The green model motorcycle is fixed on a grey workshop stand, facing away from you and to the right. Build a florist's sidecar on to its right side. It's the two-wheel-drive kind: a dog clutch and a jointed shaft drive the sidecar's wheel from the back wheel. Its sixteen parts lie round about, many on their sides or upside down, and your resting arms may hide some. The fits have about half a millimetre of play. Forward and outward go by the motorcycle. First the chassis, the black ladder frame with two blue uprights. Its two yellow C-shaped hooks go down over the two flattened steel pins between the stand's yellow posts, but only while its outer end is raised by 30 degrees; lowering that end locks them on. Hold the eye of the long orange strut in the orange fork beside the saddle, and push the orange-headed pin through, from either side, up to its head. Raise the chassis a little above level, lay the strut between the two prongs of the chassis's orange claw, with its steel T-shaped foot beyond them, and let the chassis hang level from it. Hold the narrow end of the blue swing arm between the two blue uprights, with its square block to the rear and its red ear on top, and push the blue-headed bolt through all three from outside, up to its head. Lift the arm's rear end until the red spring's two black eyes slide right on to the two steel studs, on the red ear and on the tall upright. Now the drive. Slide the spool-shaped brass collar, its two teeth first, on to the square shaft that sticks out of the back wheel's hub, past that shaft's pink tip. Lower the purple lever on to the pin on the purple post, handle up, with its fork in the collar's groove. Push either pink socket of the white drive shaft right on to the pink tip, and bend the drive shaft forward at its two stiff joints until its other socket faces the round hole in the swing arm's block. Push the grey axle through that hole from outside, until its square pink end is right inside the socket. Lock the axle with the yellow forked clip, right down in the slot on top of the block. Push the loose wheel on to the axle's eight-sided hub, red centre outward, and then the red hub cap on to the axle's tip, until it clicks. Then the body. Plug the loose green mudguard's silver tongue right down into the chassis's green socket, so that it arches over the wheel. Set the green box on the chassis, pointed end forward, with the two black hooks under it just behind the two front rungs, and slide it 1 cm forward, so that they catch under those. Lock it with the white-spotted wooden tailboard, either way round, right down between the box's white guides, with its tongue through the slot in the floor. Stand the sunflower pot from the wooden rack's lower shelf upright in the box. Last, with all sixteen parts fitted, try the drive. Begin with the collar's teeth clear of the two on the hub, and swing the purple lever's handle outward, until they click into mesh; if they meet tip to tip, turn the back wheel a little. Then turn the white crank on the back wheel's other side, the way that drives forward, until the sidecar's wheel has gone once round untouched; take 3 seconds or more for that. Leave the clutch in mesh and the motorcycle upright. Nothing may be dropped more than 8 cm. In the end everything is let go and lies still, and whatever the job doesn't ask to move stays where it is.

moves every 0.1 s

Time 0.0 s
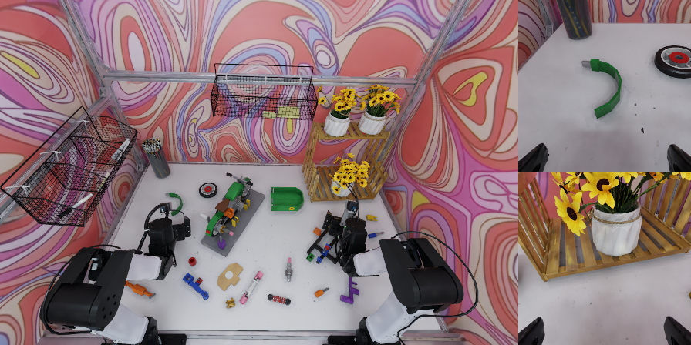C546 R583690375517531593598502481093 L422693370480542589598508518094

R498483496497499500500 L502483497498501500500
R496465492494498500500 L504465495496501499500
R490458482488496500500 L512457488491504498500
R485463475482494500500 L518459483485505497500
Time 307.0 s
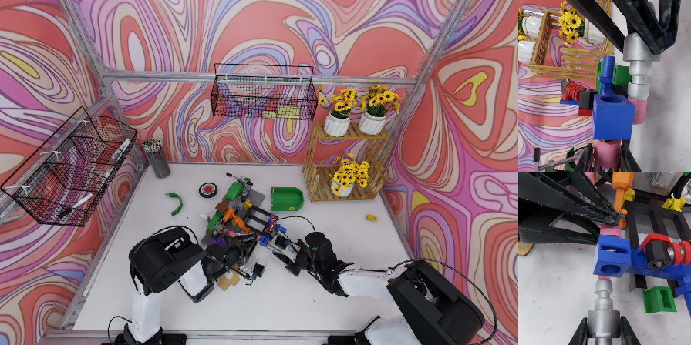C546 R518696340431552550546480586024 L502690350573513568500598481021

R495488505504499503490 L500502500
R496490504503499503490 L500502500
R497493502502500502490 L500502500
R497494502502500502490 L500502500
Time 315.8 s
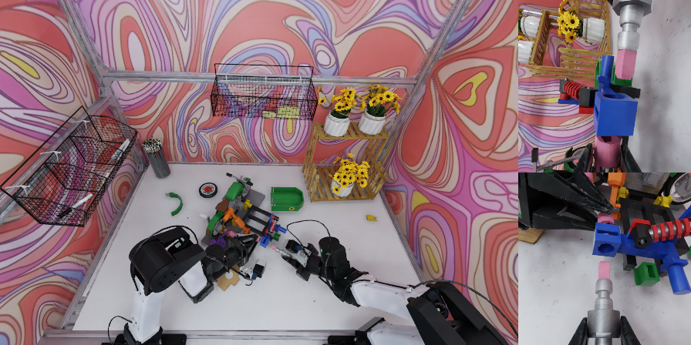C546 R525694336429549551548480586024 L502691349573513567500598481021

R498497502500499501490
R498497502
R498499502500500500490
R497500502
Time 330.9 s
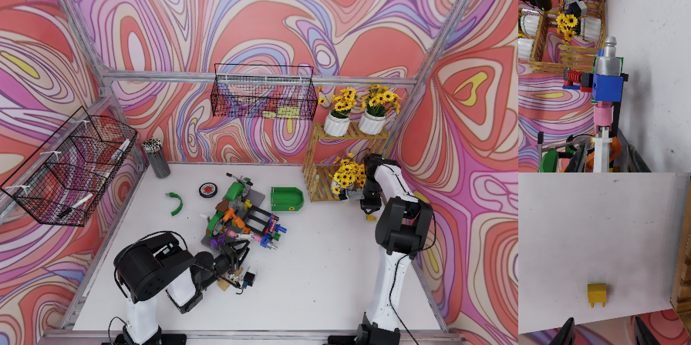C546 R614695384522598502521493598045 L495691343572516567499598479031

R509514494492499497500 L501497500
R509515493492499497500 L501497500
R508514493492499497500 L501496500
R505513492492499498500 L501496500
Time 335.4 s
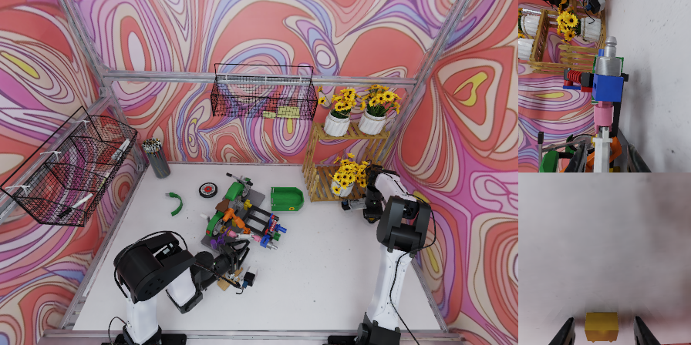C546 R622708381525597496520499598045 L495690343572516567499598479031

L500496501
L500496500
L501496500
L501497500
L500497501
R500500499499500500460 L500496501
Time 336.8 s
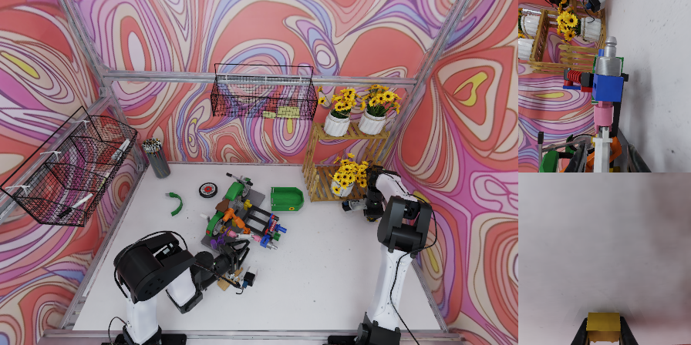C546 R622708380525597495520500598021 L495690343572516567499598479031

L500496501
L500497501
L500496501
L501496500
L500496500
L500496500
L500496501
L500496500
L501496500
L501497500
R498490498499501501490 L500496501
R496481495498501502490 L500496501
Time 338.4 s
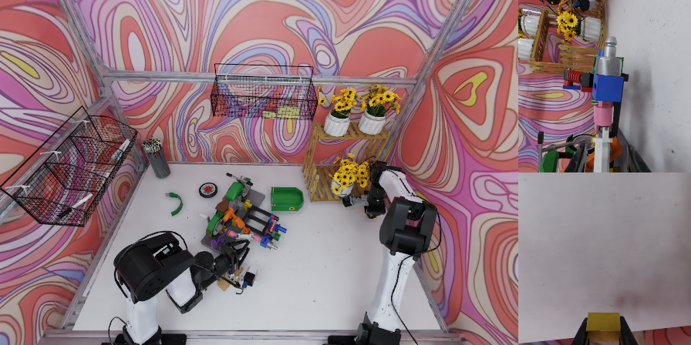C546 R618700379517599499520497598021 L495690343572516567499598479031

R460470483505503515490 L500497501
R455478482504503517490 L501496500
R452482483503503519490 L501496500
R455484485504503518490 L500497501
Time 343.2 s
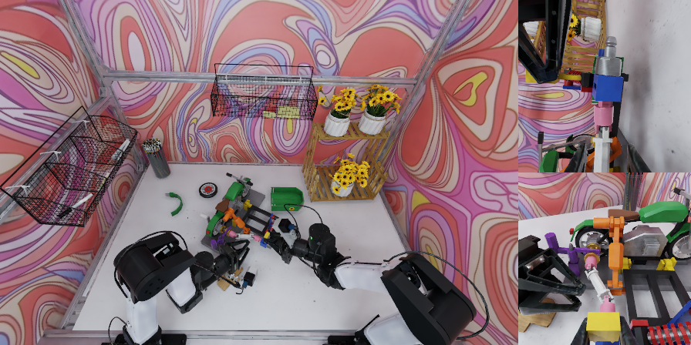C546 R508679343414525545546499589021 L495690343572516567499598479031

R496495505501502503490 L501497500
R496494506502502503490 L501497500
R496494506502502503490 L500496500
R497494505501502502490 L500496501
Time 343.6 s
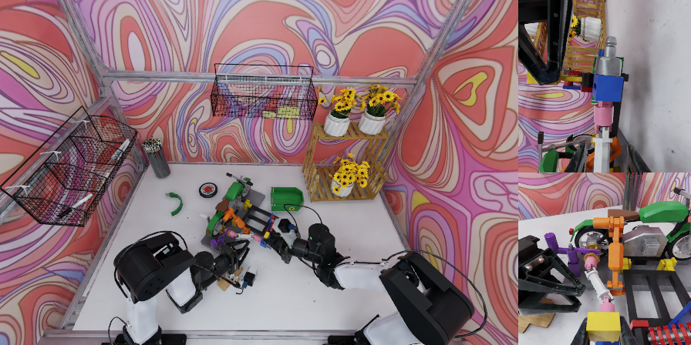C546 R508679344414525545546499589021 L495690343572516567499598479031

R497494505501502502490 L500496501
R497494504501502502490 L500497500
R497494504 L500497500
R498495504 L501496500
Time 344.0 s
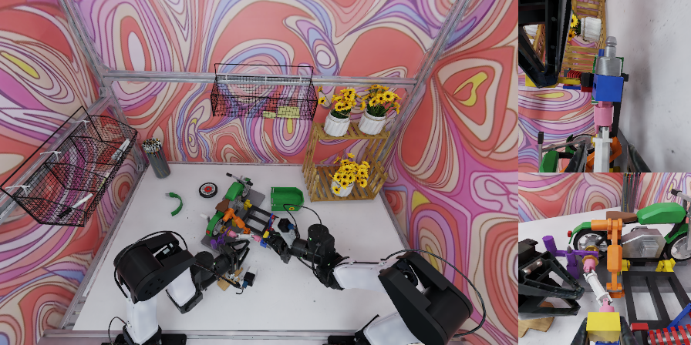C546 R508678344415524546548499588021 L495690343572516567499598479031

R499496503 L500496500
R499496502 L500496501
R499497502 L500497501
R499497501 L501497500
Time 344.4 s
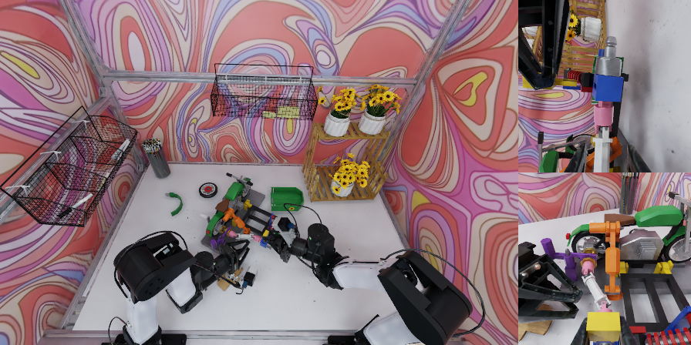C546 R508678345415523547548499588021 L495690343572516567499598479031

L500496500
L500496501
L500496501
L501496500
R500502500501500500490 L501496500
R500503501502500500490 L500497500
R500506501 L500497501
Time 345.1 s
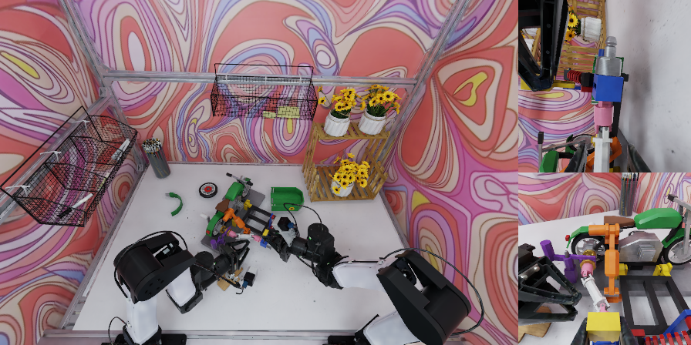C546 R507677345415522547548499588021 L495690343572516567499598479031

R500508501 L500496501
R501509500 L501496500
R501511499500500499490 L501497500
R502511498 L500496500
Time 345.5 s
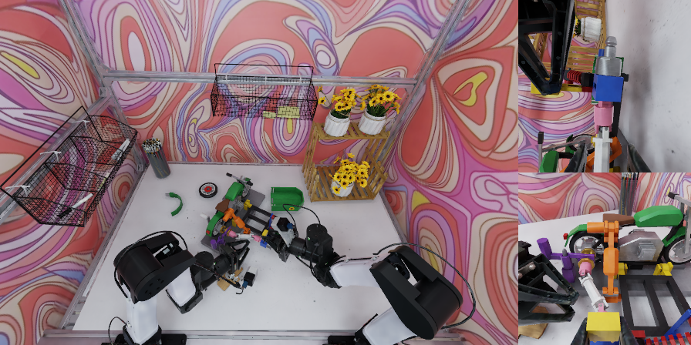C546 R507679346415522547548498588021 L495690343572516567499598479031

R502510497 L500496501
R503508497 L500496501
R503507497 L500497500
R503508496 L501497500
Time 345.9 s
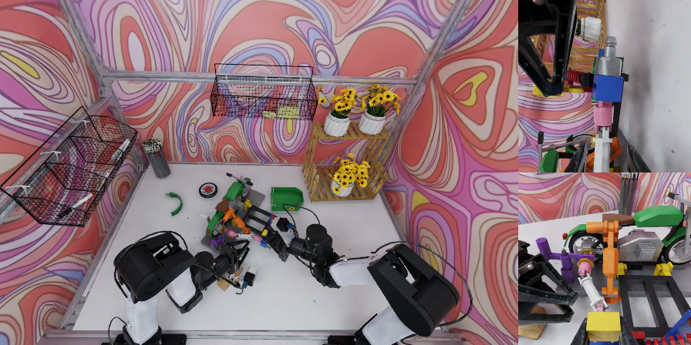C546 R507679346415521547548498588021 L495690343572516567499598479031

R503509496 L501496500
R503509496 L500496500
R503508497 L500497501
R502505498 L500497501
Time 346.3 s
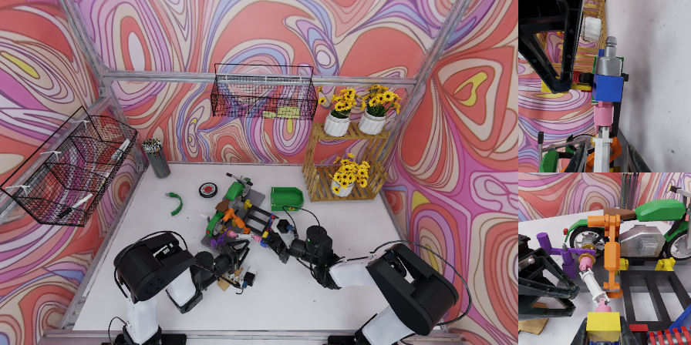C546 R507681345415523547548499588021 L495690343572516567499598479031

R501502499 L500496500
L501496500
L501496500
L500496500
L500496501
L500496501
L500496500
L501496500
R500501501 L501496500
R500502501 L500496501
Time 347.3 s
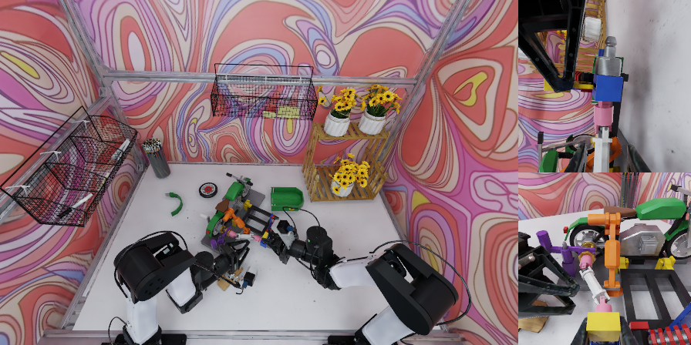C546 R507682345415523547548498588021 L495691343572516567499598479031

L500496501
R500501500 L500496501
L501496500
L500496500
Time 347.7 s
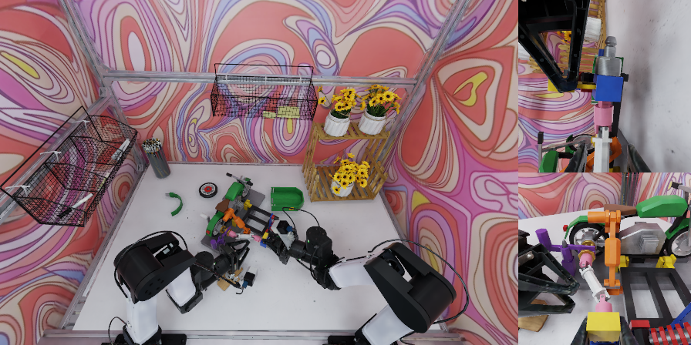C546 R507682345415523547548498588021 L495691343572516567499598479031

R500500501 L500496500
R500502501 L500497501
R500504501 L500497500
R500503500 L501496500
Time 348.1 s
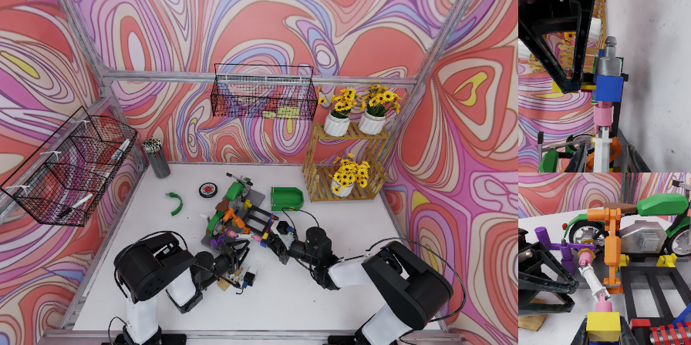C546 R507683345415523547548499588021 L495691343572516567499598479031

L500496500
L500496501
L500497501
L501497500
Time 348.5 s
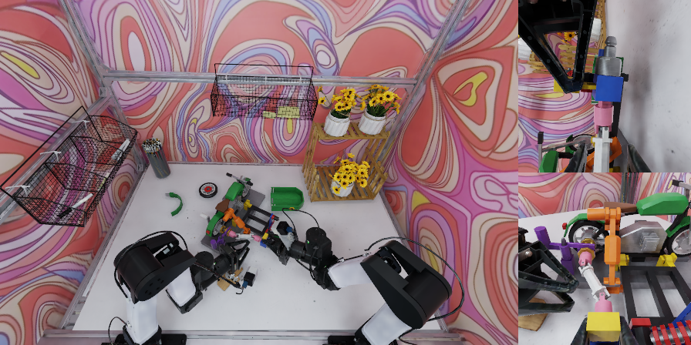C546 R507684345415523547548498588021 L495691343572516567499598479031

L501496500
L500496500
L500497501
L500497501
L501496500
L501496500
L500497500
L500497501
L500496501
R500501500 L501496500
R500502500500499499490 L500496500
R500504501 L500497500
R501506501 L500496501
R501507501 L500496500
R500504500 L500497500
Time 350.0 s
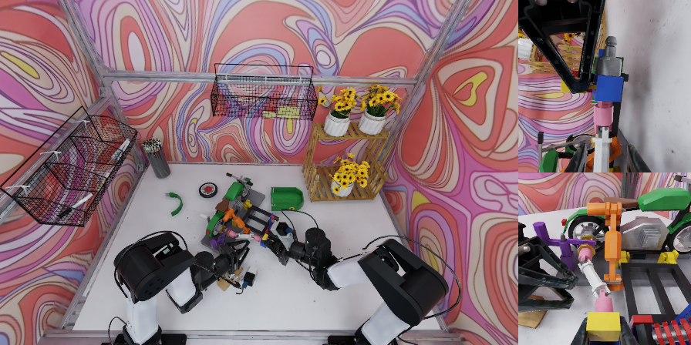C546 R507685345415524547548498588021 L495691343572516567499598479031

L501496500
L500496500
L500496501
L500496501
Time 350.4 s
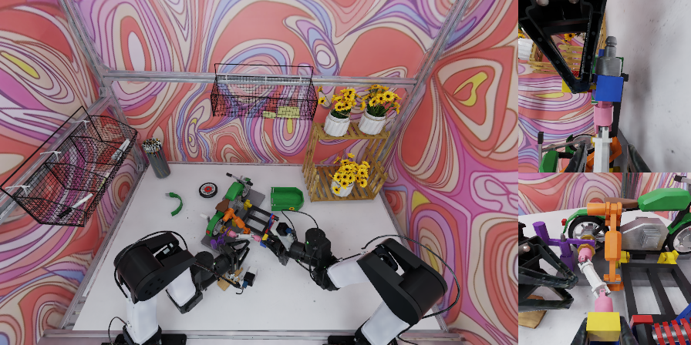C546 R507685345415524547548498588021 L495691343572516567499598479031

L500496500
L501496500
L500497500
L500497501
L500496501
L501496500
L500497500
L500496500
R500501501 L500496501
L501497500
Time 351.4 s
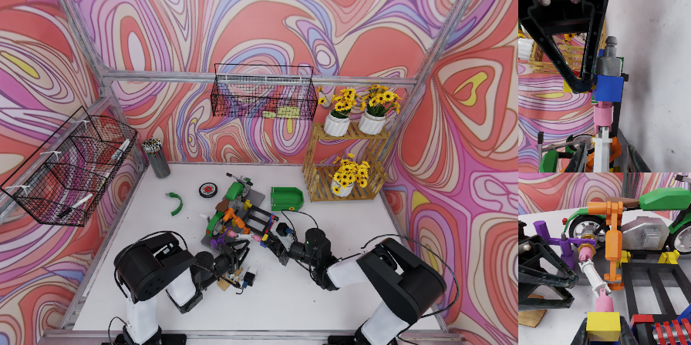C546 R507686345415524546547498588021 L495691343572516567499598479031

R500504501 L501497500
R500505501 L500496500
R500508500499501499490 L500497501
R501507499498501499490 L500497501
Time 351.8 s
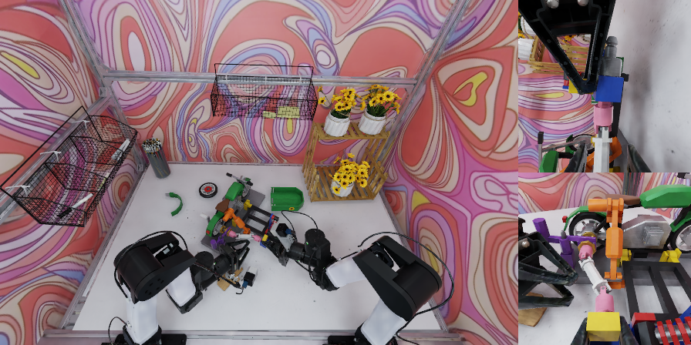C546 R507687345414523546547498588021 L495691343572516567499598479031

R502509499497501498490 L501496500
R503510499497501498490 L501496500
R502510499497501498490 L500496500
R502510499497501498490 L500496501
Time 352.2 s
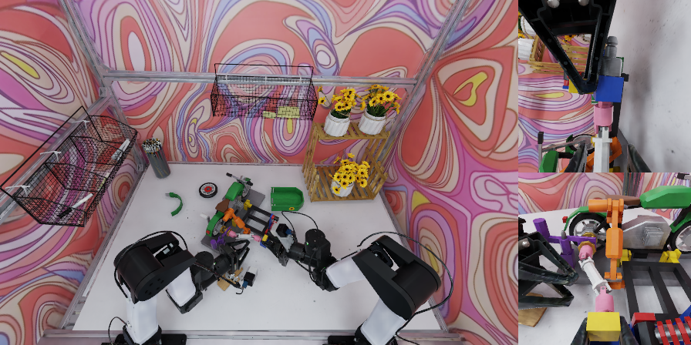C546 R507687345414523546547498588021 L495690343572516567499598479031

R502510499496501497490 L500497501
R502510499496501497490 L500496500
R502510499496501497490 L501496500
R502510499496501497490 L500497500
R502509499496501497490 L500497500
R502509499496501497490 L500496501
R502509499496501497490 L500497500
R501509498497500498490 L500497500
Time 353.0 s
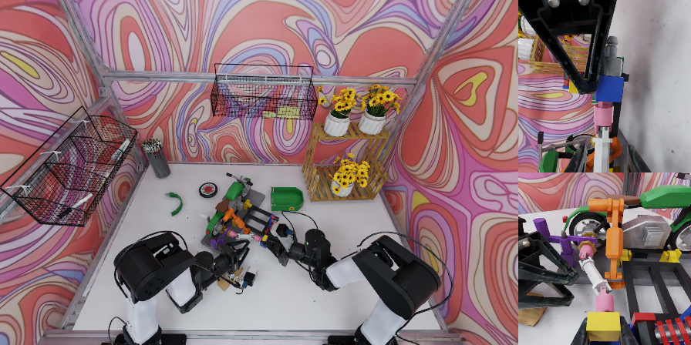C546 R507687345414523546547498588021 L495690343572516567499598479031

R501508499497501498490 L501496500
R501507499498501498490 L500496500
R502507499498501498490 L500497501
R502507500498501498490 L500497501
R502507500 L501496500
R502507500 L501496500
R502507500 L500496501
R502507500 L500497501
R502506500 L500496500
R502507499 L501496500
R502507499 L500496500
R501503500 L500496501
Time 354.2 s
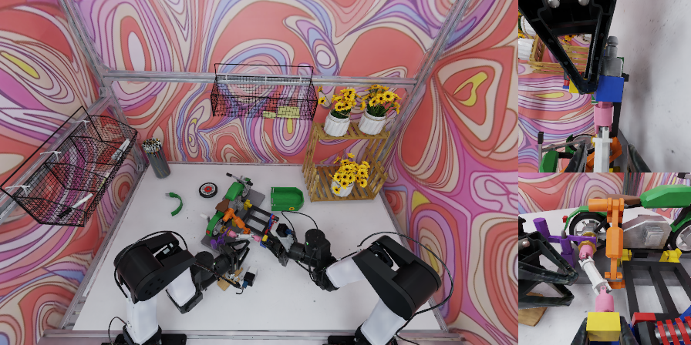C546 R507687345414523546547498588021 L495690343572516567499598479031

R501499501499501499490 L500496501
L501496500
L501497500
R501501500 L500497500
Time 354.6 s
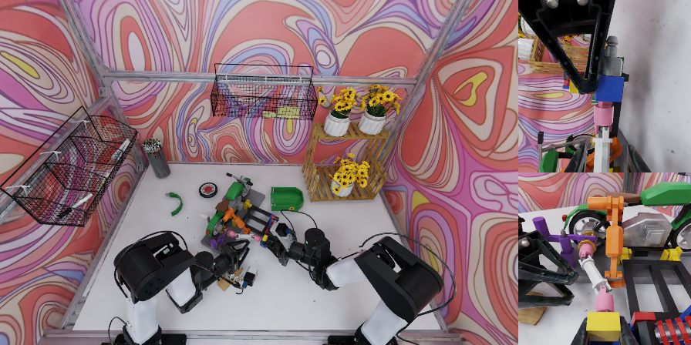C546 R507687345415525546547499588021 L495690343572516567499598479031

R501502500 L500496501
R502504500499501499490 L500496501
R502505500 L501497500
R502507499 L501497500
R502508499 L500496500
R503510499498502498490 L500496501
R503511499498502498490 L500496500
R503511499497502498490 L500497500
R503511499497502498490 L500496500
R503511499498502498490 L500496500
R503511499497502498490 L500497500
R503511499497501498490 L500497500
R503511499497501498490 L500496501
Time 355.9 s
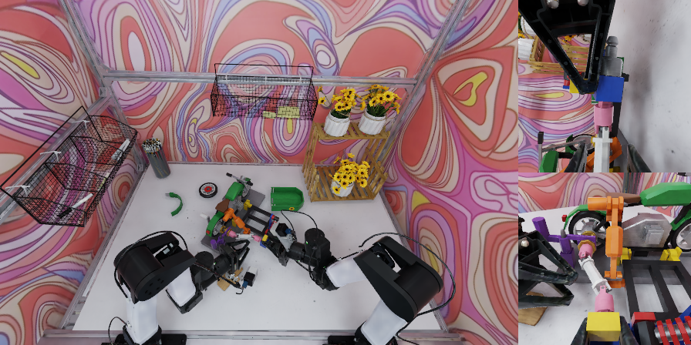C546 R507687345415524546547498588021 L495690343572516567499598479031

R503511499497501498490 L500496500
R503511498497501498490 L500497500
R503511498497501498490 L501497500
R503511498497501498490 L500496500
R503511499497501498490 L500496501
R503511498497501498490 L500497501
R503511498497501498490 L501496500
R502505499498501499490 L501496500
R501499499499501500490 L500496500
R501501500497501501490 L500497501
R502504500496501501490 L500497501
R501504501498501499490 L501496500
R501504501500501497490 L501496500
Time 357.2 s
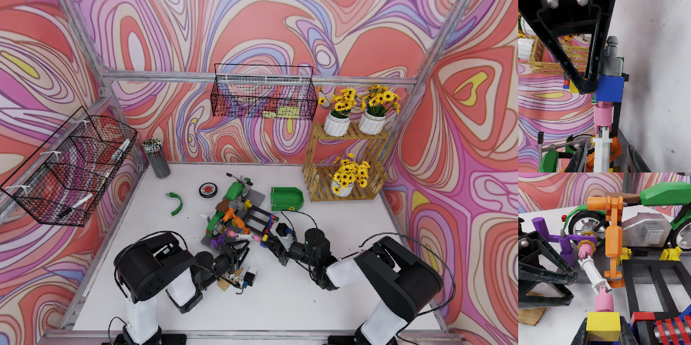C546 R507687345415524546547499588021 L495690343572516567499598479031

R500501500502501498490 L500497500
R500499501504501499490 L500496501
R500500501503501501490 L500496501
R500501500503500503490 L500496500
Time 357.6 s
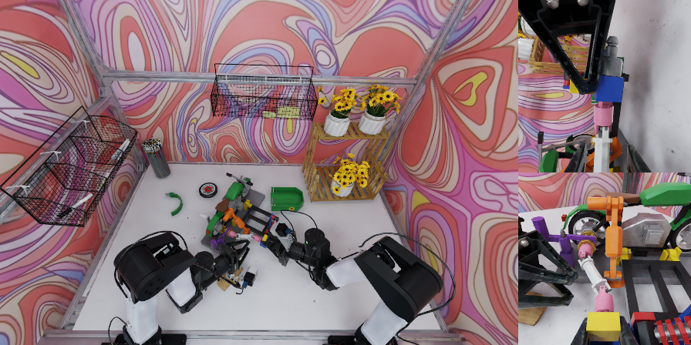C546 R507687345415525546547498588021 L495690343572516567499598479031

R501506499500501502490 L501497500
R502507500497501501490 L501496500
R502507500496501499490 L500496501
R501506500497500498490 L500496501
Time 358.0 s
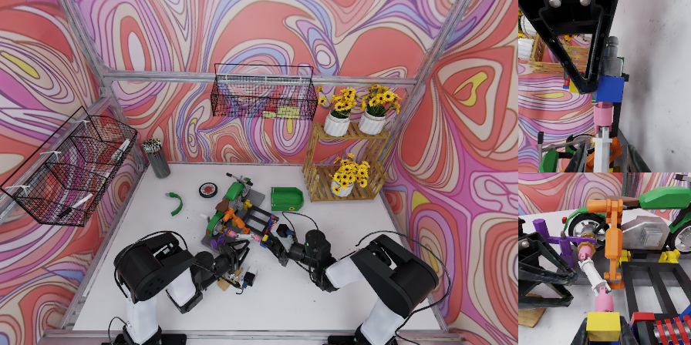C546 R507687345414522547547497588021 L495690343572516567499598479031

R500505500498500498490 L500497501
R500506500498500498490 L501497500
R500506500 L500497500
R501506500498500498490 L500496500
R501506500 L500497501
R501505500 L501496500
R501505500 L501496500
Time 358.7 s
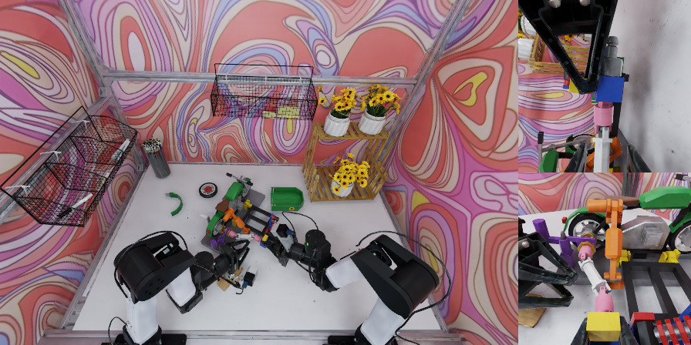C546 R507687345414522547547498588021 L495690343572516567499598479031

R501506500 L500497500
R501506500 L500496501
R500506500 L500497501
R500505500 L501497500
R500506500 L501496500
R501506500 L500496500
R501506500 L500497501
R500503500499500499490 L500497501
R500500500500500500490 L501496500
L500496500
L500496500
L500497501
L500496500
L500496500
L500496500
L500496500
L500497500
L500496500
L500496501
L500497500
L500497500
L501497500
R500501500499500500514 L500496501
R500501500499500499507 L500497500
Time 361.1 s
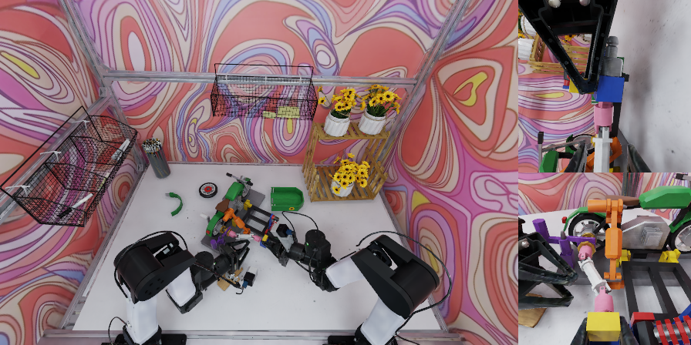C546 R508688345415524547548499588026 L495690343572516567499598479031

R500497500499500500506 L500496501
R498486500502499502500 L501496500
R497482500504499503500 L501496500
R497483500504498503500 L500496500
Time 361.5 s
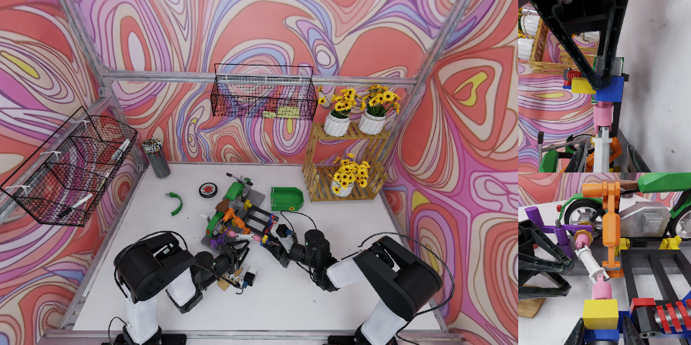C546 R509690345416528547549500587028 L495690343572516567499598479031

R496483501505498504500 L500496501
R495483501505498504500 L500497500
R495483501505498504500 L501496500
R495482501505498504500 L500496500
R496483501505498504500 L500497501
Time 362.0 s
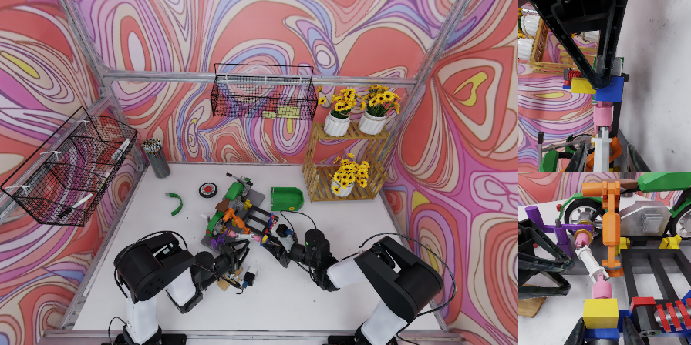C546 R509690345417529547549500587028 L495690343572516567499598479031

R496483502505499504500 L500497501
R496483502505499504500 L501496500
R496483502505499504500 L501496500
R496485502505499504500 L500497501
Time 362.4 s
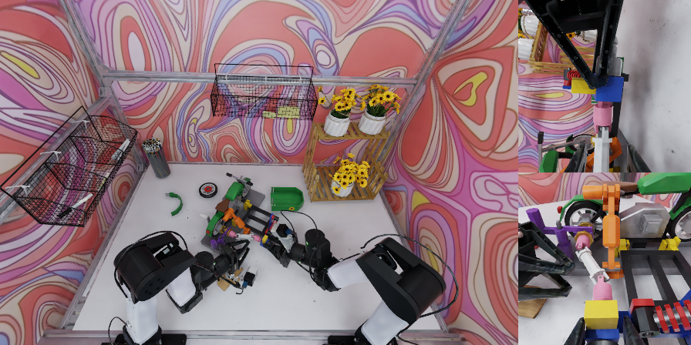C546 R509689345416528547549500587028 L495690343572516567499598479031

R496487502504499504500 L500497501
R496490502504499503500 L500496501
R497492502503499502500 L501496500
R498495501 L501497500
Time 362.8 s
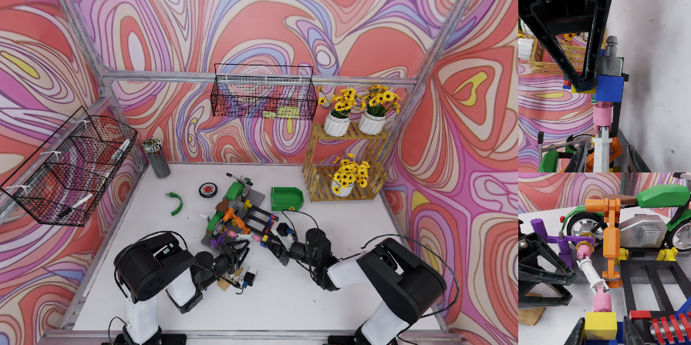C546 R508686345415524547548498588028 L495690343572516567499598479031

L500496500
L500496501
L500497501
L501497500
R505502495499499500500 L501496500
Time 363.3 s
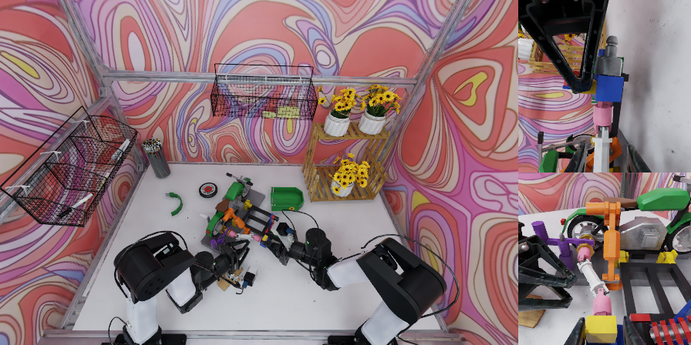C546 R508685345415523547548498588028 L495690343572516567499598479031

R510502491498498499500 L500496500
R515500490 L500496501
R518501490498500499500 L500497501
R518506492498501498500 L500497500
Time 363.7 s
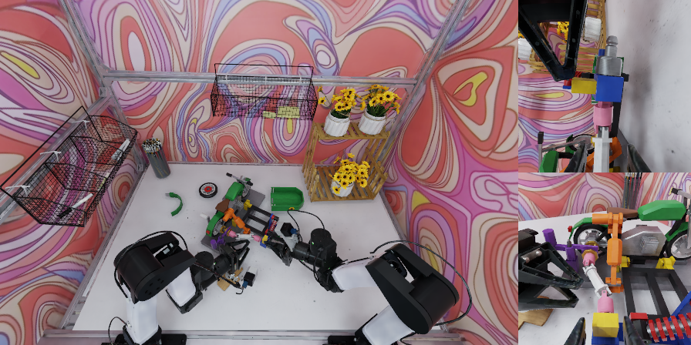C546 R510682343414520546546497589028 L495690343572516567499598479031

R516510492497501497500 L501497500
R515510493497501497500 L500497500
R515508494497502497500 L500496500
R514509495497502497500 L500496501
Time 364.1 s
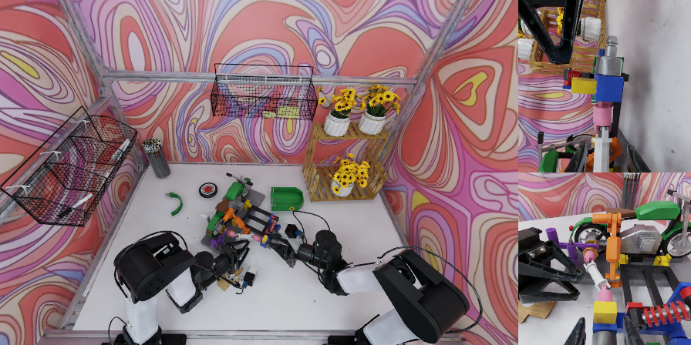C546 R512681342414520546547497588028 L495690343572516567499598479031

R514510495497502497500 L500496500
R512512496497501497500 L500497500
R509513496496501497500 L501496500
R507512496497501497500 L500496500
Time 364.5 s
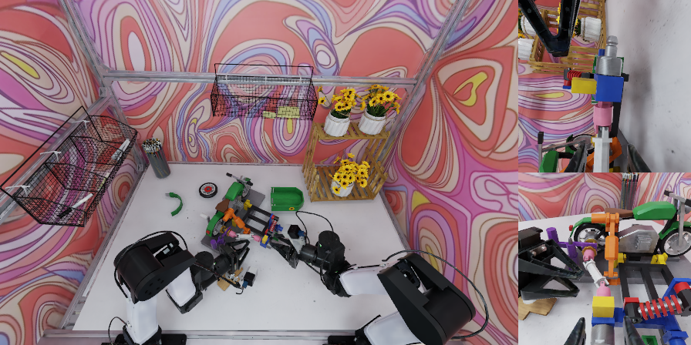C546 R514680341414520547547497588028 L495690343572516567499598479031

R506512497497501497500 L500497500
R507512497497501497500 L500496501
R507511497497501497500 L500496500
R506510498497501498500 L501496500
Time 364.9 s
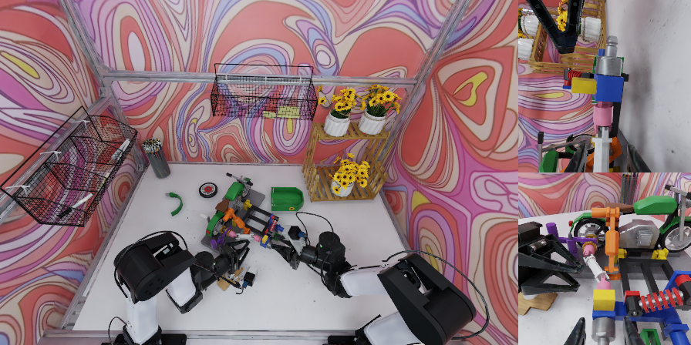C546 R515682341414522547548498588028 L495690343572516567499598479031

R503506499 L500496500
R501503500 L500496501
R500502500 L500497501
R500502500 L501496500
L501496500
L500496501
L500497501
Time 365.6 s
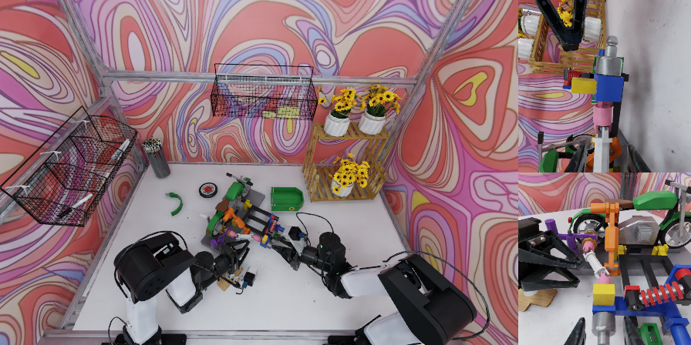C546 R516683340415523547548498588028 L495690343572516567499598479031

R509501502497498496500 L499484500499498497540
R517501505494497492500 L497472500497497496540
R519499508493495488500 L493463502492494495540
R513496508492492487500 L489478502481493498525
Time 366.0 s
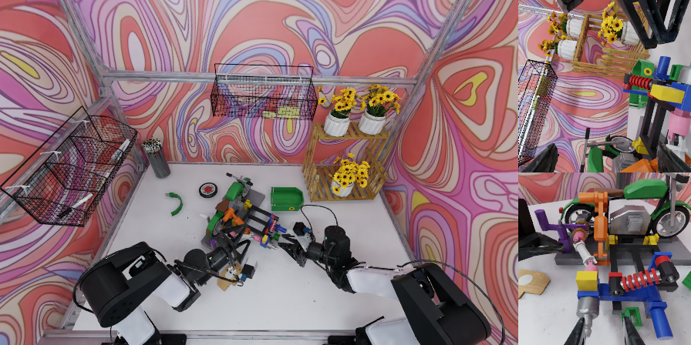C546 R521682344417530546548498588028 L494668343571494570516598491084

R509502504490490486500 L489508504471493505515
R510509500487490485500 L487526511464493509500
R512511498486490484500 L485534516460492511500
R511509498487490485500 L482535518460492510500
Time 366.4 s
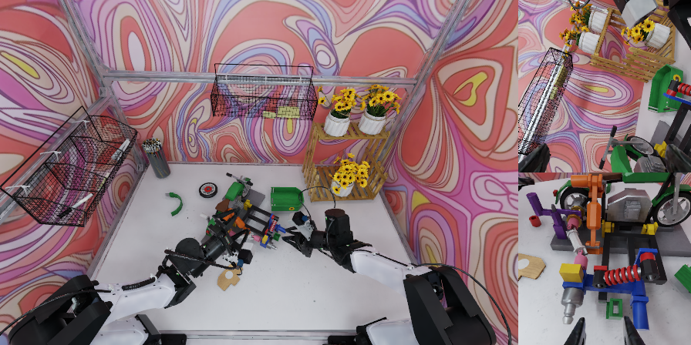C546 R525682348419545537542500591028 L491653346568494573527595483091

R512510499487490485500 L477533521461491509500
R512511498486490485500 L474533522461492507500
R512510498486491485500 L475536521462493507500
R512508499486491485500 L475538521462494505500
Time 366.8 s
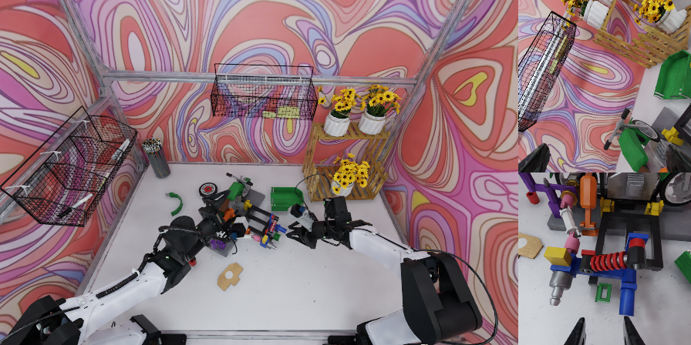C546 R529683351424560526535504594028 L484646356560504580534590471091

R513508499487491485500 L474537520462495504500
R514508499487492485500 L474536520463496502500
R515509499487492484500 L474539521463496501500
R515508499487492484500 L475545522462496500500
